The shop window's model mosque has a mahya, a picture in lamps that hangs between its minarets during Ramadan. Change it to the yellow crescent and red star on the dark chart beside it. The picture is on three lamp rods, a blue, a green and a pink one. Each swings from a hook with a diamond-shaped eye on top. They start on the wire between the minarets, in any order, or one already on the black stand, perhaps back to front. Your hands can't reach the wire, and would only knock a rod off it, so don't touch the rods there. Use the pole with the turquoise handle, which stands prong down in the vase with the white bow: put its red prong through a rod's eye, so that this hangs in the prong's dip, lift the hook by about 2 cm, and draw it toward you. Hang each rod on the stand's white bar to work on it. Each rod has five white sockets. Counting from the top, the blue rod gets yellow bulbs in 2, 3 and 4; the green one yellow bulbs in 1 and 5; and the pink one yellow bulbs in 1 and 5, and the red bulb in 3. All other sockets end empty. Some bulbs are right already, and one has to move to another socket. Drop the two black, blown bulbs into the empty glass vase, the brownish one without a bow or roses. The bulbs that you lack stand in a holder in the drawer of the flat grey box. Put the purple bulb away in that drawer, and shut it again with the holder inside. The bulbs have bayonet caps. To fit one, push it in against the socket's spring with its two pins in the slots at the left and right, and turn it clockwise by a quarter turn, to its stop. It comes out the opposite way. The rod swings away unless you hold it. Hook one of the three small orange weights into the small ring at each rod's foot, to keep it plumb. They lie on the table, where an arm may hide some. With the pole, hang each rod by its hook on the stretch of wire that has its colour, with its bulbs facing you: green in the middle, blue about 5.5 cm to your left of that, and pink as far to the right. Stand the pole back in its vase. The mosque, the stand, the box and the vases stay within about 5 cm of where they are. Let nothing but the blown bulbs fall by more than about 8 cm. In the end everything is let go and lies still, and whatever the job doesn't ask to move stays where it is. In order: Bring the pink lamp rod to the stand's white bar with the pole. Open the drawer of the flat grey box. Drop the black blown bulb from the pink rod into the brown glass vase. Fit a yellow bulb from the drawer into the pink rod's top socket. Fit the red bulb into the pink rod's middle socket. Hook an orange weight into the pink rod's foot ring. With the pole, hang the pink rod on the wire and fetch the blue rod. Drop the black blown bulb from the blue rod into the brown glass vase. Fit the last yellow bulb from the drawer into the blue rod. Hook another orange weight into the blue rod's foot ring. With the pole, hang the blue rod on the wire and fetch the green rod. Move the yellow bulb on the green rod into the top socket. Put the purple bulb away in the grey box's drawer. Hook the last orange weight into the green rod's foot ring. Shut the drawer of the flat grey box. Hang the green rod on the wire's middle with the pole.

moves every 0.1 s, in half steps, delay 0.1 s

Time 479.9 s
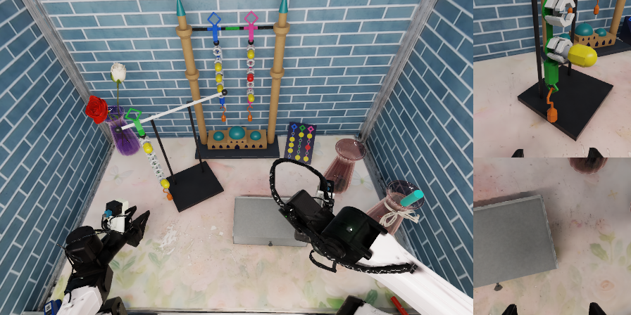C550 R548656325520580556595498470050 L420673347536522591593500463044

R594430501495508496500
R587430503494506498500
R583428509496504501500
R578430518499502502500
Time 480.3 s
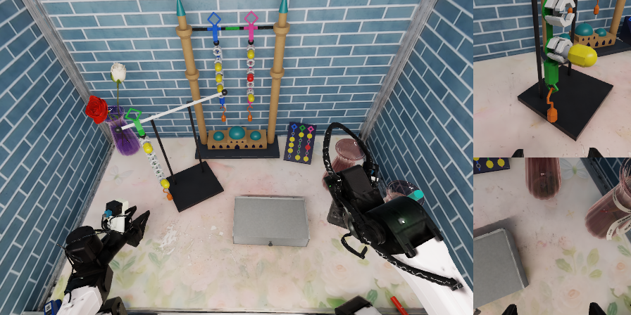C550 R567641326529578556590498456050 L420673347536522591593500463044

R575434527501498502500
R566456531501492502500
R561472533503488503500
R536490534503482503500
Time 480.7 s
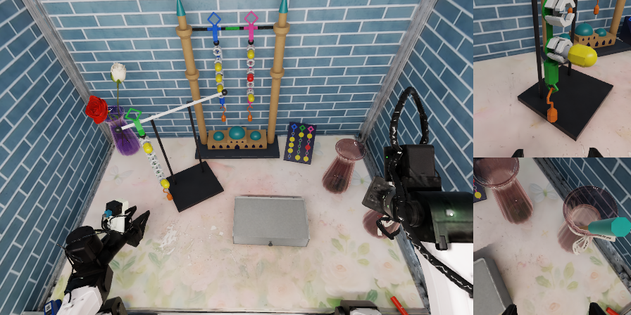C550 R584630327536576554584499446050 L420673347536522591593500463044

R538498534508480502500
R541502536510480503500
R544506534508484502500
R535514529506486502500
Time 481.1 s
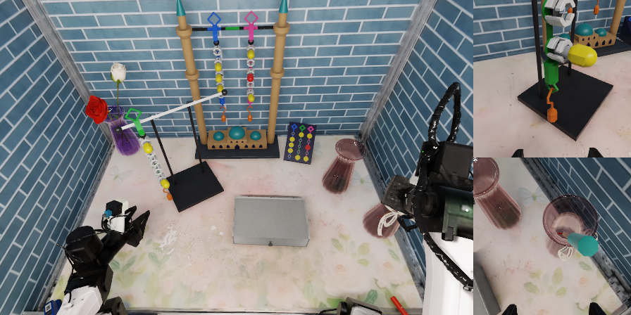C550 R594629326537576553583499445050 L420673347536522591593500463044

R527518529503488503500
R525520527503492505500
R526516525505496504500
R522516525505494504500
